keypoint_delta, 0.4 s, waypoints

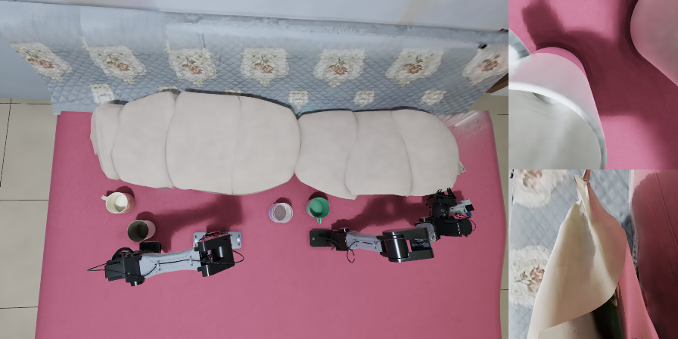R 840 1038 107, 25 13 96, 16 97 -17, 38. L -275 1102 -148, -3 100 6, -3 -6 100, 36. Camera 1220, 9 98 15, 100 -9 0

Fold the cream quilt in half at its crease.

R503487500509533492495460506 L503482499499499503500499494
